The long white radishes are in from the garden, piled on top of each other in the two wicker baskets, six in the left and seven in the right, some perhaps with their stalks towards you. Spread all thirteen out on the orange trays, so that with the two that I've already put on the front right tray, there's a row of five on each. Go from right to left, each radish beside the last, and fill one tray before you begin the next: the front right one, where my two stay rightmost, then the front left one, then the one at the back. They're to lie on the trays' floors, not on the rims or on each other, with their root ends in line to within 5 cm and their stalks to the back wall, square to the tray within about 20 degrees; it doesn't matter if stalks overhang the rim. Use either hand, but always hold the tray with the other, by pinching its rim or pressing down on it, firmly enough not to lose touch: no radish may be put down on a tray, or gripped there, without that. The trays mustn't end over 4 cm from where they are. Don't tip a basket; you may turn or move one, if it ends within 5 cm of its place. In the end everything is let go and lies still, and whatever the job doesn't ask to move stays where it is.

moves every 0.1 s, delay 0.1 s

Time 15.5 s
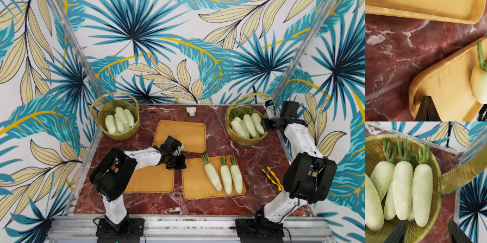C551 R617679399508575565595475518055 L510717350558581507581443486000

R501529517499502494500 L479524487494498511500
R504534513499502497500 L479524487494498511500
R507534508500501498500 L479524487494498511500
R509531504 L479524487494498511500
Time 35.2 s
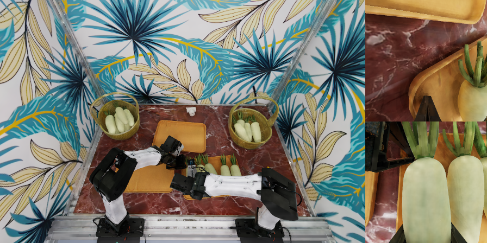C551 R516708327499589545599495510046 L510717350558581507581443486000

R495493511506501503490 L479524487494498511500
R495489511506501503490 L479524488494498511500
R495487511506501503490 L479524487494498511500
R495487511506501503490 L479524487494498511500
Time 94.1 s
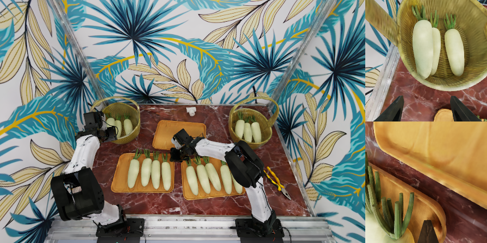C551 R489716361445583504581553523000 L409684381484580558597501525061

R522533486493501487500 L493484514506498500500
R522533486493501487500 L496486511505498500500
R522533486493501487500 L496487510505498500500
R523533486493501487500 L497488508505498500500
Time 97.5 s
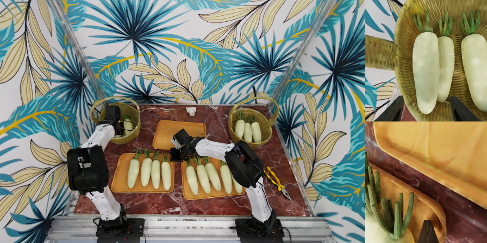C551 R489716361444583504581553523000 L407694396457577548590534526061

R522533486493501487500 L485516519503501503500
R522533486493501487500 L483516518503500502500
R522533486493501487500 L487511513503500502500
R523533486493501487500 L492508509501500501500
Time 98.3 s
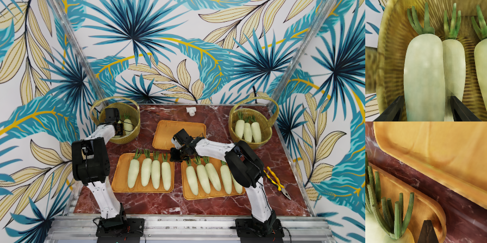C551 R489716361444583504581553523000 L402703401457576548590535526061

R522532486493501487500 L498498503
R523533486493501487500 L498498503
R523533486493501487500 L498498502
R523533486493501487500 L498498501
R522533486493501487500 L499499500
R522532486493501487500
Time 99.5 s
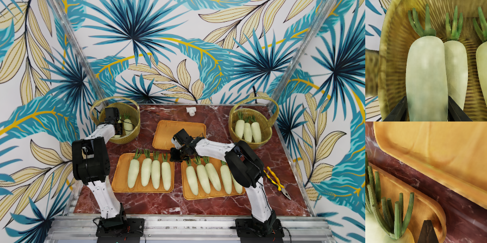C551 R489716361444583504581553523000 L402703401456576548590536526048

R522533486493501487500 L500499500500500500482
R522533486493501487500 L502491505502502500490
R522533486493501487500 L505484510504503501490
R522532486493501487500 L505470515509506502490
R523533486493501487500 L505458519513508504490
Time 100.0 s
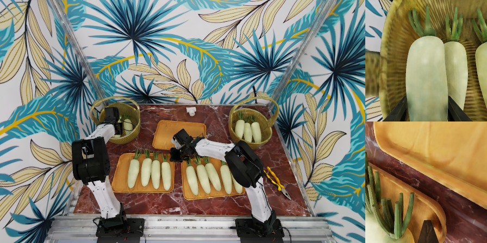C551 R489716361444583504581553523000 L402702402456575548590536526048

R523532486493501487500 L511453521521512505490
R523533486493501487500 L521448523528517506490
R522533486493501487500 L532450513531521505490
R522533486493501487500 L541453506531523504490
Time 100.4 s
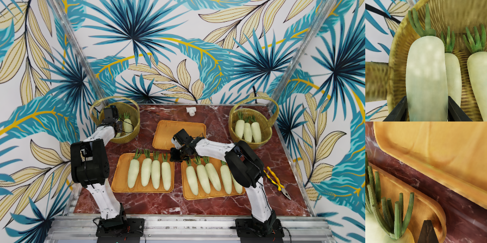C551 R489716361444583504581553523000 L403697405457567561590537522048

R522533486493501487500 L544456495523521499490
R523533486493501487500 L543456488516517494490
R523533486493501487500 L538458474509512490490
R523533486493501487500 L536466459503509488490
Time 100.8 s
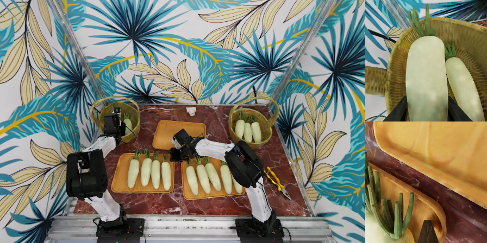C551 R489716361444583504581553523000 L412689401468555577593534514048

R522533486493501487500 L536484437496507485490
R522532486493501487500 L536498423490507483490
R522533486493501487500 L534513413487507483490
R523533486493501487500 L532522409486507483490
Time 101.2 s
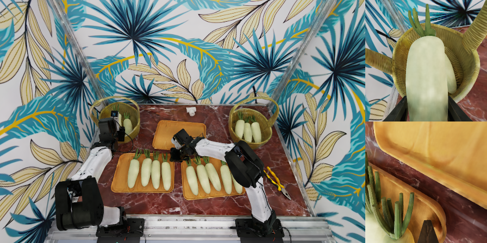C551 R489716361444583504581553523000 L420680384477558578596525510048

R523533486493501487500 L529532408484507484490
R523533486493501487500 L526537408483506484490
R522533486493501487500 L523543416481506484490
R522532486493501487500 L521548423480505484490
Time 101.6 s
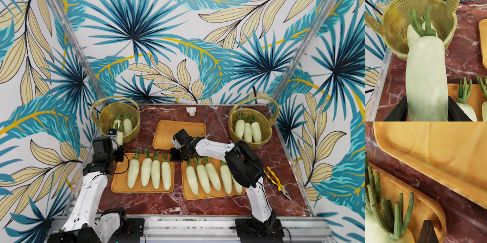C551 R489716361444583504581553523000 L426685358488568572599514504048

R522533486493501487500 L517549439481505486490
R523533486493501487500 L514547452483505488490
R523533486493501487500 L511541470489504492490
R523533486493501487500 L509536482495503494490
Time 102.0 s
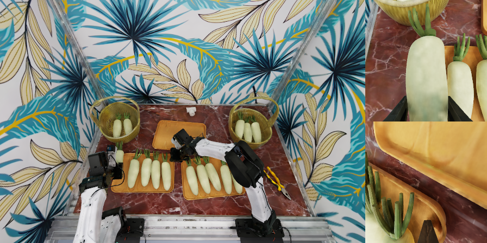C551 R489716361444583504581553523000 L427697341495580559600504503048

R522533486493501487500 L509527490498503496490
R522533486493501487500 L507517496501502497490
R522533486493501487500 L506506501503503498490
R523533486493501487500 L506503502503503498490
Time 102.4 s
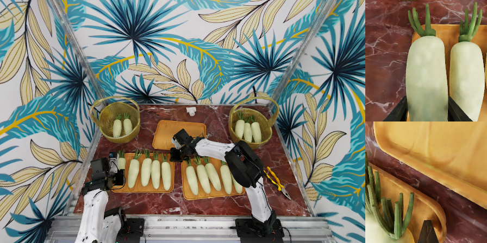C551 R489716361444583504581553523000 L427705337496584554600502503048

R523532486493501487500 L507503500502503497490
R523533486493501487500 L507504499501503497490
R522532486493501487500 L507504499501503497490
R522533486493501487500 L507504498501503497490
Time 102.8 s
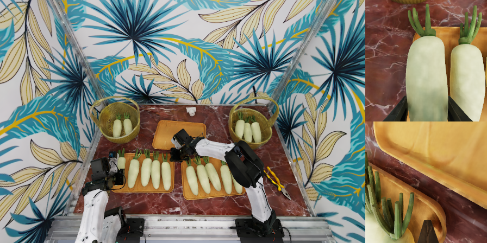C551 R489716361444583504581553523000 L427705337496583555600502503048

R522532486493501487500 L506503499501502497490
R523533486493501487500 L504501499
R523533486493501487500 L503499501
R522533486493501487500 L501498501
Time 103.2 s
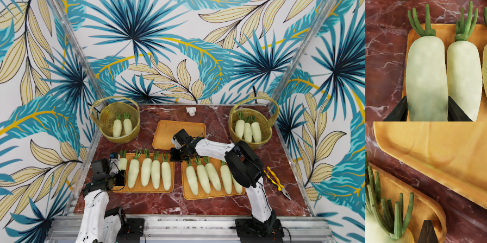C551 R489716361444583504581553523000 L429706337500583556600499501048

R522533486493501487500
R523532486493501487500
R523533486493501487500
R523533486493501487500 L499507502501500501490
R522533486493501487500 L498514504503500501490
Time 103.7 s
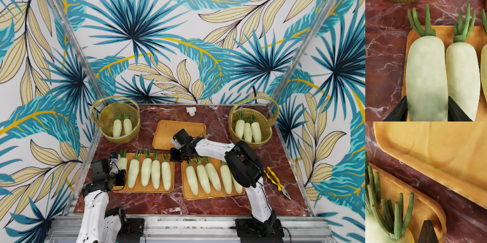C551 R489716361444583504581553523000 L429706337500583556600499501048

R522533486493501487500 L499521504
R522532486493501487500 L499523504
R523532486493501487500 L499518503501500501490
R523532486493501487500 L500516499498500500490
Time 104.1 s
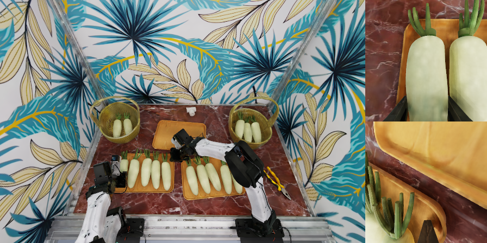C551 R489716361444583504581553523000 L429712338500581559600500501048

R523533486493501487500 L500513495496500500514
R523532486493501487500 L501512493495499499509
R523532486493501487500 L501510493495499499506
R523532486493501487500 L501507495496500500500
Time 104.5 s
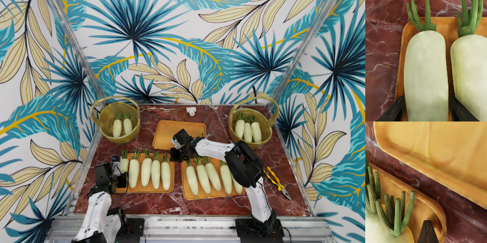C551 R489716361444583504581553523000 L429714338500581559600500501057

R522532486493501487500 L500505496497499500500
R522532485493501487500 L500505496497499500500
R523533485493501487500 L499504496
R523532486493501487500 L501494490495500499500
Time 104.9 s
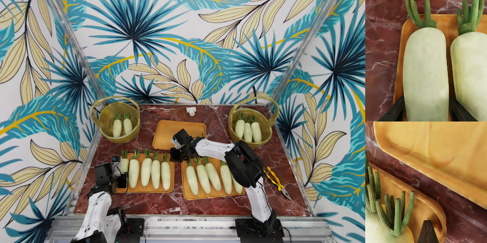C551 R489716361444583504581553523000 L429715338500581558600500501056

R523532486493501487500 L503484485493501499500
R517525489494501490500 L503465485495501499500
R512518491495500492500 L501450489
R506507494496500495500 L501453496499499498500
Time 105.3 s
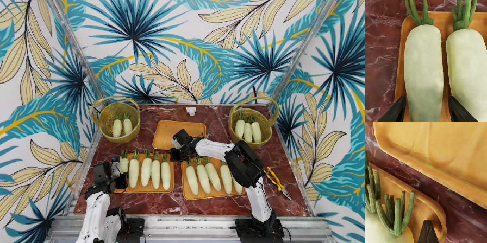C551 R489716361444583504581553523000 L429709335500583555600499501056

R501497498497500497500 L504462501498499496500
R503485496496500496500 L515477516495501493500
R506474495496500495500 L525484530495503491500
R506457497498500497500 L539490547492508488500
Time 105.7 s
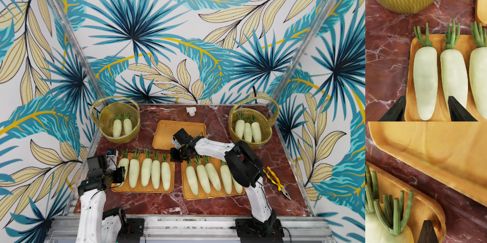C551 R490716360448585501583551521000 L431697338503584555600497499056

R504441500 L545490558492510487500
R511434507505502502500 L548490568492512487500
R517431514510503504500 L552491572493514487500
R536435519514506503500 L552497569492515487500
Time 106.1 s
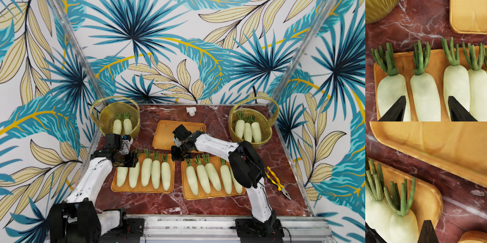C551 R493709359453588499587546519000 L445699355519590538598485487056

R553443524516509500500 L552502564491516487500
R569450524516510497540 L546503555490515488500
R574450524516511496540 L542503546489514490500
R575449524517510496540 L534501533491512492460
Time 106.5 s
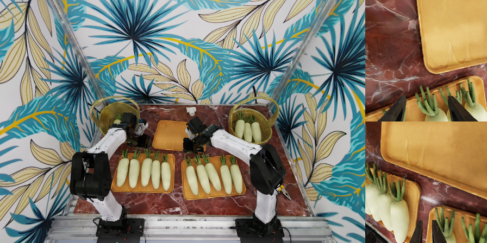C551 R511696365457589514590541514026 L459701378533591526593474474056

R574448523517509496527 L528501524492510494460
R573449523517508495520 L518500512494507496464
R573452522517508494508 L512499506495504497485
R575458522518507492500 L507499499496503498500
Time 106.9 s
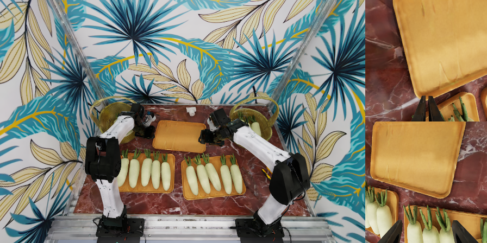C551 R533686372465589529594534507065 L465702388538590520590469469004

R577464522518507491500 L506498497497502498500
R579474523520507488500 L506499497498502498500
R580482524521507486500 L506499498498502498500
R577493524522506484500 L506499498498502498500
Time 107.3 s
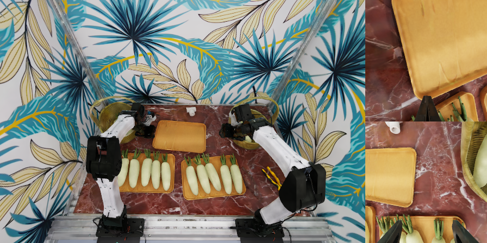C551 R563680379481588544598522498065 L466702388538591518590468469000

R575496527524505483500 L506499498498502498500
R567498526523504483500 L505499498499502498500
R560495526522503484500 L504500499
R546489525521502488500 L502500499
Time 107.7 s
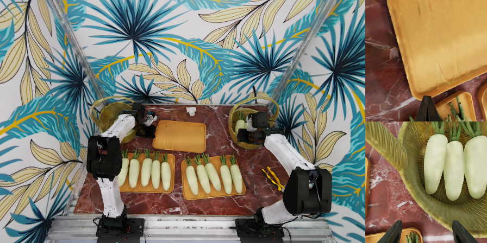C551 R588690381501586551599505490065 L467702388540590516589467469000

R536485523519502491500
R522482519516502495500
R511481516513501498500
R504480514511500500500
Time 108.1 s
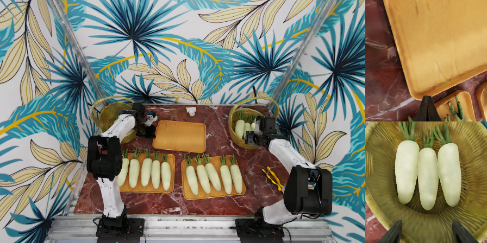C551 R600693383510581557599498486065 L467702388541590516588466468000

R501481512509500500500
R500482511509499500500
R500482511508499500500
R499482511508499500500
R499482510508499500500
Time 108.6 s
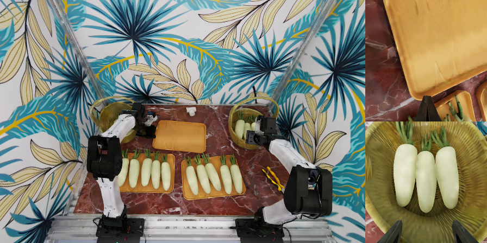C551 R600693384511580559599498485065 L467702388541590516588466468000

R499483510508499500500
R499484508507499500500
R499486505505499501500
R499490503503499501500
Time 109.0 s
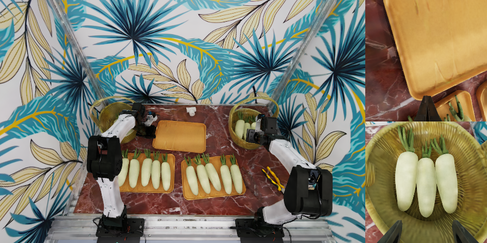C551 R601691386511577562599498485065 L467702388541590516588466468000

R499494501
R499497501
R500498501
R500498501
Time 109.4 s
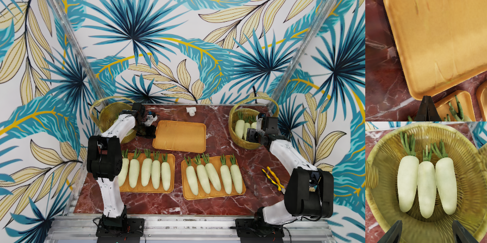C551 R600689386510576564599498486065 L467702388541590516588466468000

R500498501
hold
hold
hold
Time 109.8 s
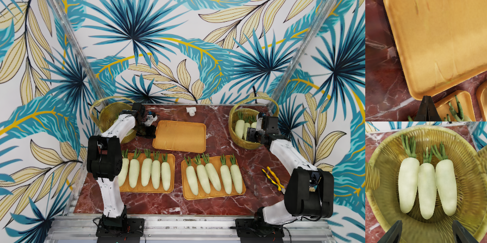C551 R600688387510576564599499486065 L467702388541590516588466468000

hold
hold
R500509499492500501483 L501505508
R500517499485499502483 L503511515500501500500
R501527505475498503490 L505520522501501500500
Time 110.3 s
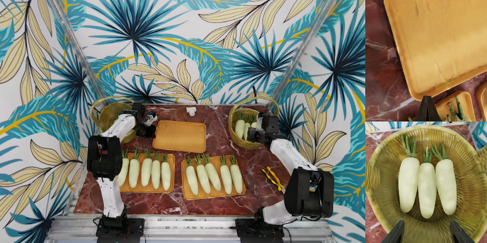C551 R601688387510577563599499486054 L467702389541590516588466468000

R502542506466497504500 L506527523
R502548508466498504500 L506530513
R501548505469499504500 L505530506
R499547500479500503500 L503523499501500500500
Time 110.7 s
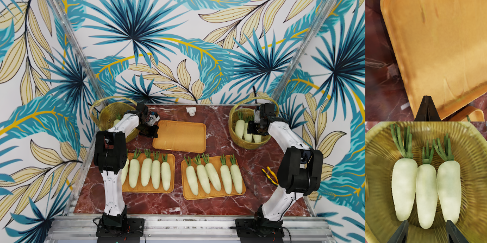C551 R602694396507589545599498488049 L469711394541590515588466467000

R499546499489500502500 L500521494499500501500
R499547494493500501500 L498520493497499502500
R499548494495500501500 L497521492496499503500
R499544493494500501500 L494525488494499504500
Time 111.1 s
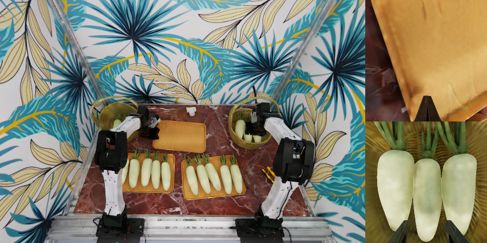C551 R602703398506593536599498488049 L470715394541590516588466466000

R499537492494500501500 L492528484492499505500
R499527493495500501500 L492525485492499505500
R499522493496500501500 L492525484492499505500
R499521492495500501500 L493525484492499504500
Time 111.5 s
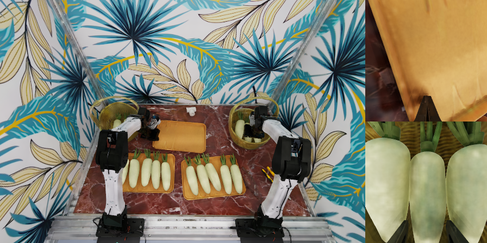C551 R602708398506593535599498488049 L470717393540590515588466467000

R499522491494500501500 L493525484492499504500
R499522490494500500500 L493525484492499504500
R498521490494500500500 L493525484492499504500
R499519491495500500500 L493525484492499504500
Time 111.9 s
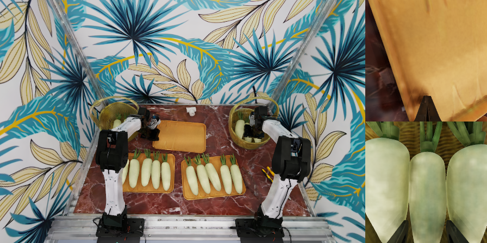C551 R602709398506593535599499488049 L470717393540590515588466467000

R499512494497500500500 L493525484492499504500
R499504498 L493525484492499504500
L493525484492499504500
L493525484492499504500
